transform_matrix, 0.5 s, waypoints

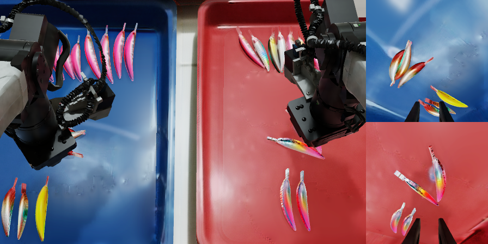R 397 -206 66, 2 0 -100, 36 -93 1, 23. L 370 195 73, 2 0 -100, -82 -57 -2, 25. Camera 10 3 859, 46 -1 -89, -1 -100 0
right matrix: 0.931 0.365 0.018 0.397 0.365 -0.931 0.000 -0.206 0.017 0.006 -1.000 0.066; gripper: 0.023
left matrix: 0.568 -0.823 0.019 0.370 -0.823 -0.568 0.004 0.195 0.008 -0.018 -1.000 0.073; gripper: 0.025

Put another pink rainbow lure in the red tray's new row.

right matrix: 0.849 0.528 0.013 0.443 0.528 -0.849 -0.006 -0.216 0.008 0.012 -1.000 0.056; gripper: 0.024
left matrix: -0.183 -0.983 -0.005 0.398 -0.983 0.183 0.014 0.187 -0.013 0.008 -1.000 0.057
